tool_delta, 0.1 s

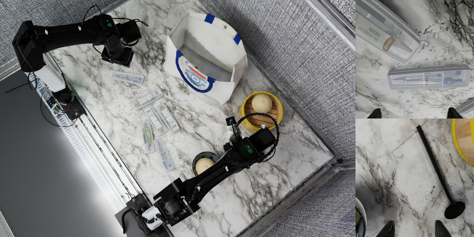R 219 1048 168, 9 97 24, 95 -15 26, 38. L -231 1064 518, -2 100 -1, 96 1 -28, 64. Camera 1167, 0 97 26, 100 0 0

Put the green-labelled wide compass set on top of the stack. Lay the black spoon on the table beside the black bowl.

R501519505506490478496 L477513491499501529501
